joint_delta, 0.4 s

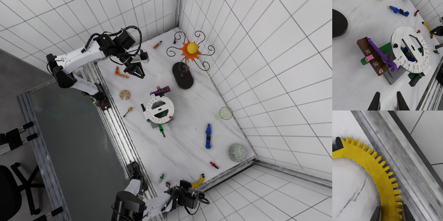R joints -37 90 40 -9 -2 -3, 278 -507 17, 42 -27 -87, -55 -84 0, 26. L joints 6 83 78 -62 50 25, 323 210 241, 31 -73 -61, -58 -65 48, 20. Camera 297 -149 976, 8 16 -98, 89 -45 0

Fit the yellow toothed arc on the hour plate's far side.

R511434564345488483474 L500500500500500500499
